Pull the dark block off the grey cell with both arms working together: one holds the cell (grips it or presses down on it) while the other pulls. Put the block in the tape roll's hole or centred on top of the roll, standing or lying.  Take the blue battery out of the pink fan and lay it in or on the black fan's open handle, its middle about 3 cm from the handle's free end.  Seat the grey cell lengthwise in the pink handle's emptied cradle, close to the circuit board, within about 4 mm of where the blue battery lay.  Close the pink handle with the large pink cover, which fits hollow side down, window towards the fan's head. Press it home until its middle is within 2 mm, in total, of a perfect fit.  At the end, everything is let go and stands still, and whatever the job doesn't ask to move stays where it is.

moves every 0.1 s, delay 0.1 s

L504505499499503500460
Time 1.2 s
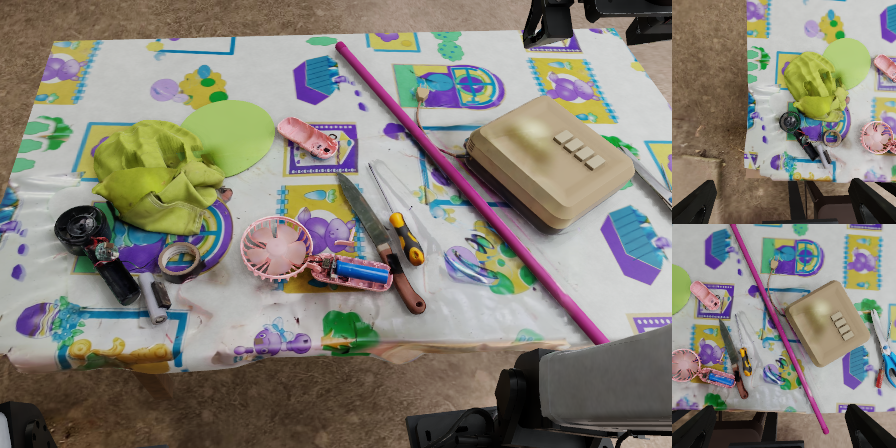C555 R556564351498589545599497510094 L421566338495588548600501509094

L507511498497505501460
L517524496493513502475
L525533494491520504500
L532544491489528506500
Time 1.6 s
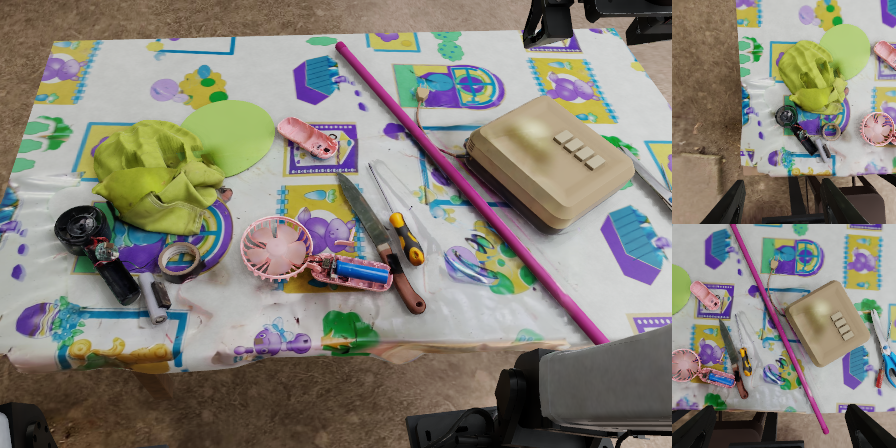C555 R556564351498589545599497510094 L425574336499591541600501500053

L536550490488532507500
L537553491488536508500
L537554492488538508500
L536554493488539508500
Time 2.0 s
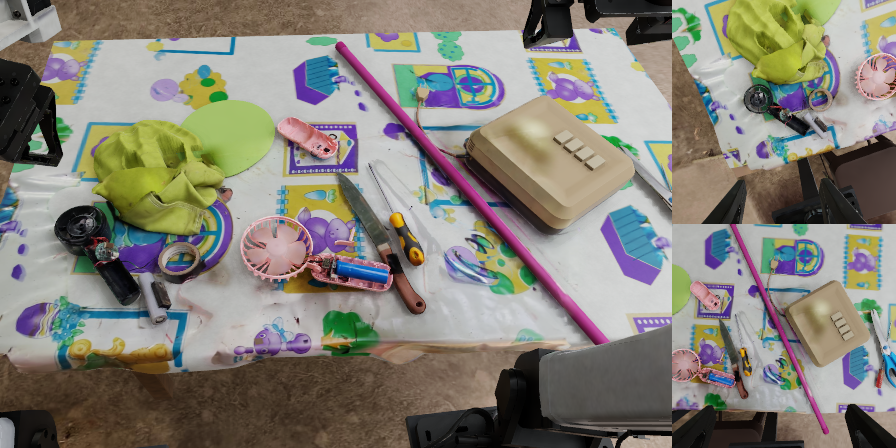C555 R556564351498589545599497510094 L439593331506597524593503465053

L536556494488539508500
L534555495488538507500
L531552495489537507500
L526544496491533506500
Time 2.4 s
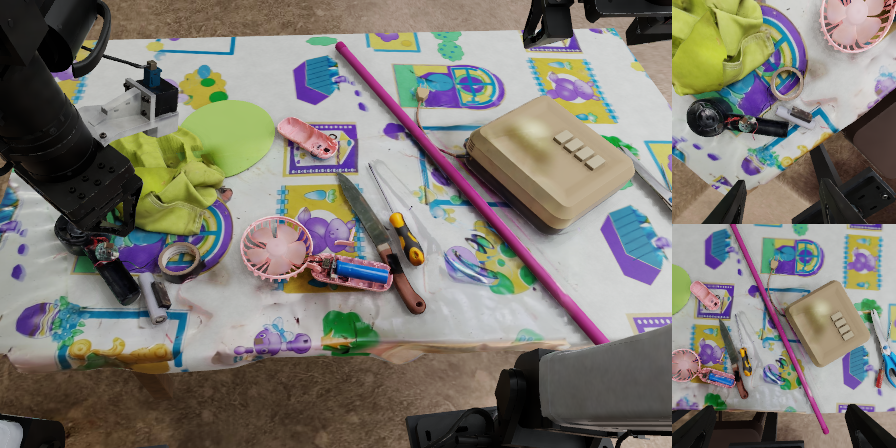C555 R556564351498589545599497510094 L451612327505600505572500431053

L524539496492530505500
L517534497494523503500
L512531497495518503500
L504528496496512502500
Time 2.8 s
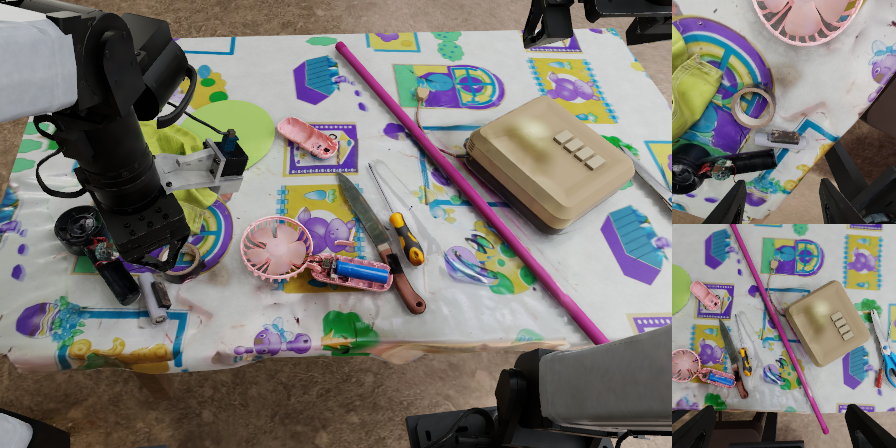C555 R556564351498589545599497510094 L458624326502600498552497415053

L501526496497508501500
L498524496498505501500
L498522496498503500500
L498517497
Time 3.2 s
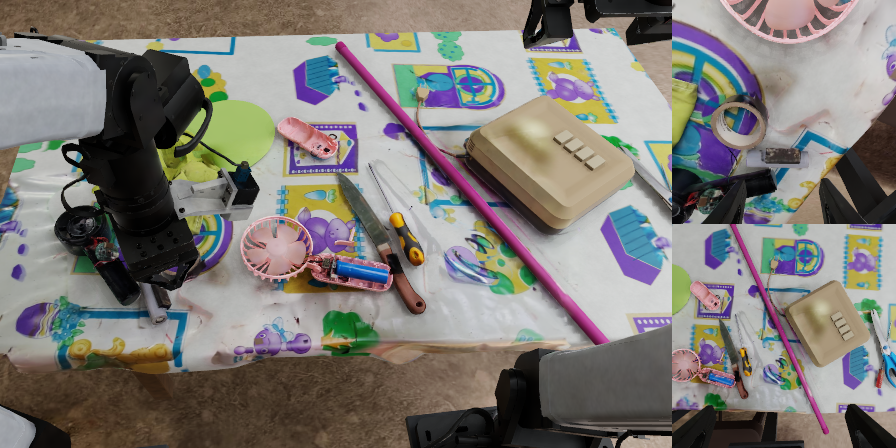C555 R556564351498589545599497510094 L458631325500600496547496412053

L498512498
L499507497
L499504496
L498503494497502501500
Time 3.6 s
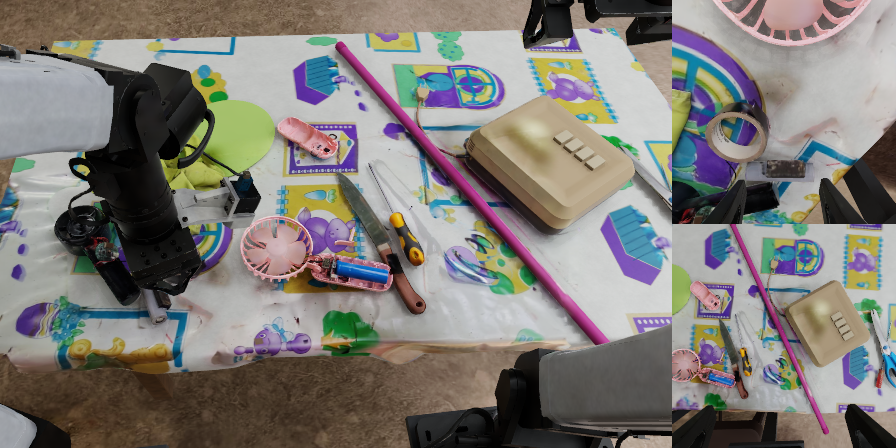C555 R556564351498589545599497510094 L459634326501600498546498411053

L498503494497502501500
L498503493497501501500
L498503493496501501500
L497503492496501501500
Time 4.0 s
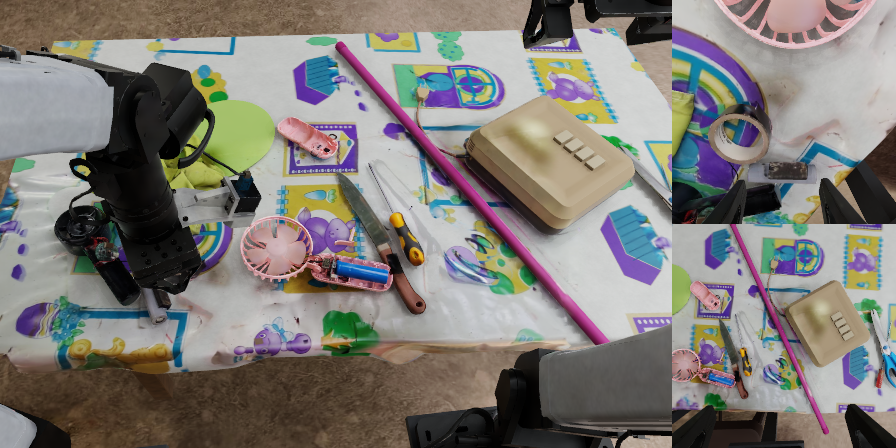C555 R556564351498589545599497510094 L459634326501600498546498411053

L497502493496501501500
L498502493496501501500
L498502493496501501500
L498502493496501501500
L498502493496501501500
L498502493496501501500
L498501493497501501500
L498501494
L499500495
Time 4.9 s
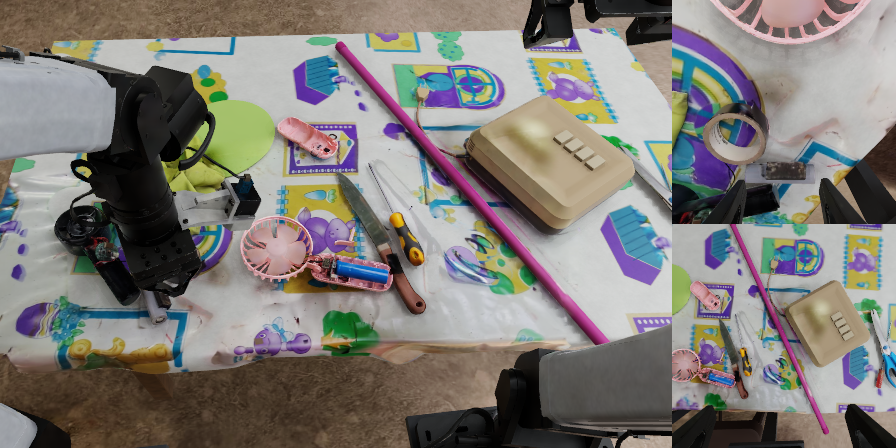C555 R556564351498589545599497510094 L458634325500600497546497411053

L499500496
L498500496
L498500496
L498500496
L499500496
L499500496
L499500496
L499500496
L499500497
L499500497
L499500498
L499500497
L499500497
L500500497
L500499498
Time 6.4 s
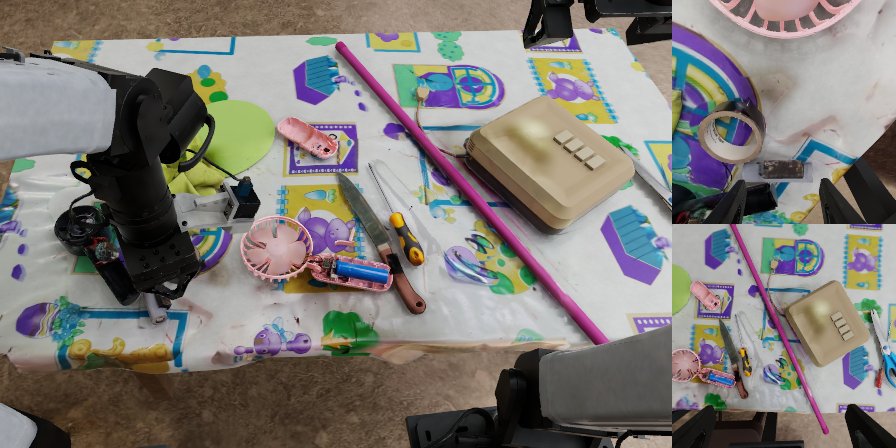C555 R556564351498589545599497510094 L458635324500600496545496411053

hold
hold
hold
hold
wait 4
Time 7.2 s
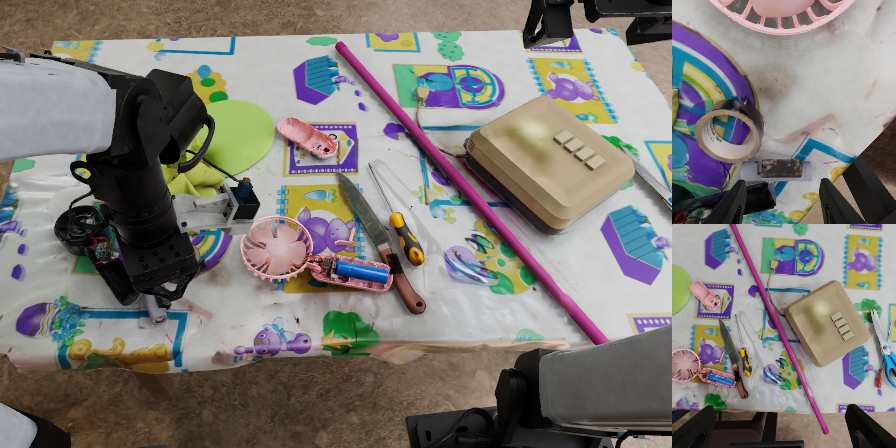C555 R556564351498589545599497510094 L458635324500600495545496411053

hold
L499502500
L498504499
L498506499
L498507501
L498508503
L498506504
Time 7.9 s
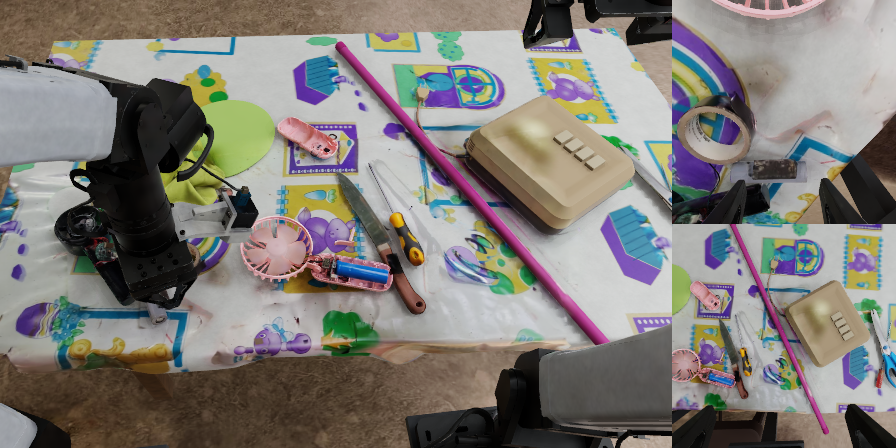C555 R556564351498589545599497510094 L457637322499600493545494411053

L498506505
L498506505
L498505505
L498504504
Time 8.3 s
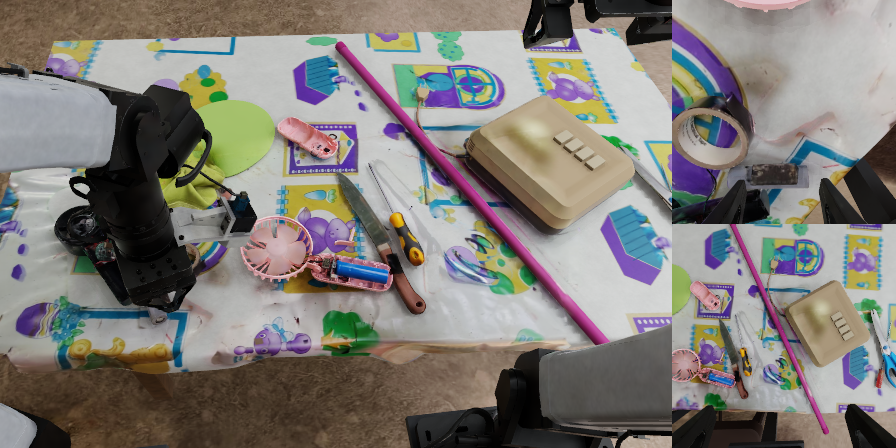C555 R556564351498589545599497510094 L457638321499600494545495411053

L499502505
L499502505
L499502504
L499502504
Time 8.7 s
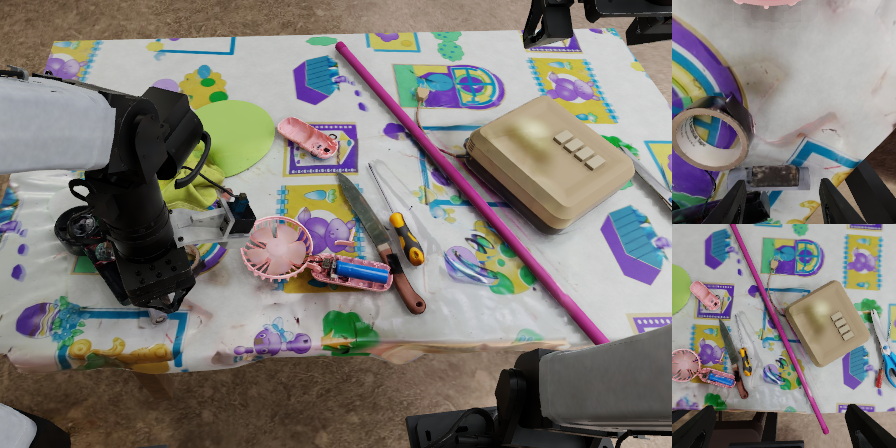C555 R556564351498589545599497510094 L457638322500600494545495411053

L499502504
L499501504
L499501504
L500501503
L500501503
L500501503
L500501503
L500501503
L500501503
L500501502
L500501502
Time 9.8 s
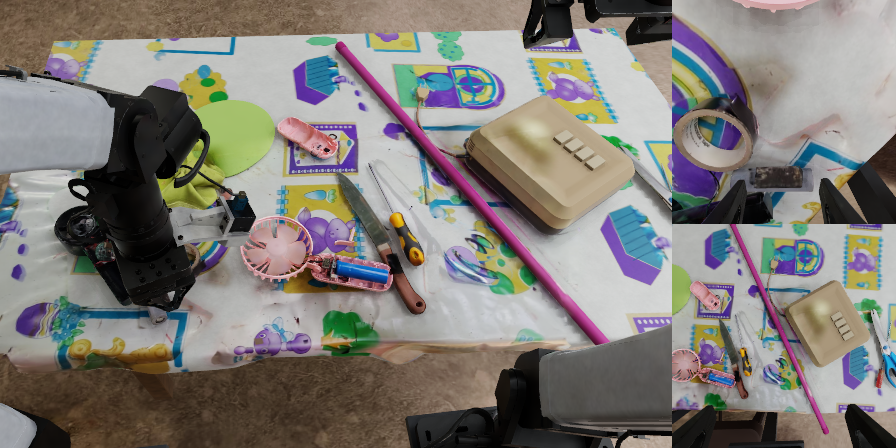C555 R556564351498589545599497510094 L457638323500600495545496411053

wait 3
L499503500
L499504499
L499506499
L499508498
